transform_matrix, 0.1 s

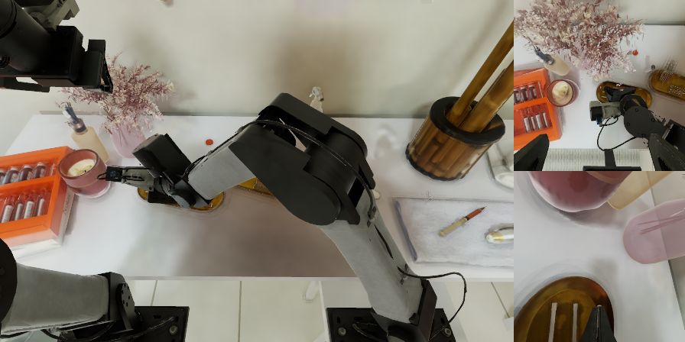R 324 249 29, 55 58 -60, 79 -11 60, 2. L 271 273 320, 47 1 -88, 0 -100 -1, 92. Camera -89 7 573, 62 0 -78, 1 -100 1
right matrix: -0.281 0.789 0.546 0.324 0.806 -0.115 0.581 0.249 0.521 0.603 -0.604 0.029; gripper: 0.002
left matrix: 0.882 0.002 0.470 0.271 -0.001 -1.000 0.006 0.273 0.471 -0.006 -0.882 0.320; gripper: 0.092

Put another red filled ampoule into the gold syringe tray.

right matrix: -0.279 0.789 0.547 0.323 0.808 -0.115 0.578 0.248 0.519 0.603 -0.605 0.029; gripper: 0.000
left matrix: 0.882 0.002 0.471 0.271 -0.001 -1.000 0.006 0.273 0.471 -0.006 -0.882 0.320
